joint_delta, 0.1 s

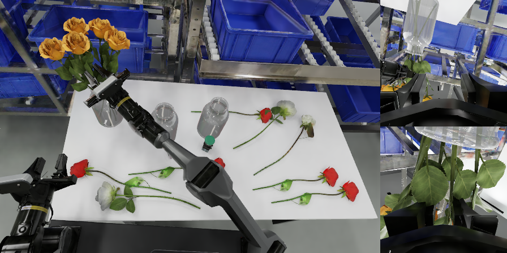R joints 51 150 -134 -1 -21 -8, 460 268 276, 62 76 19, -74 64 -18, 21. L joints 4 11 -9 7 17 -19, 189 325 211, 96 13 -24, -18 96 -22, 48. Camera -2 15 845, 48 -9 -88, 5 -99 13

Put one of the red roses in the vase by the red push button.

R502502498499498501501 L500500500500500500501
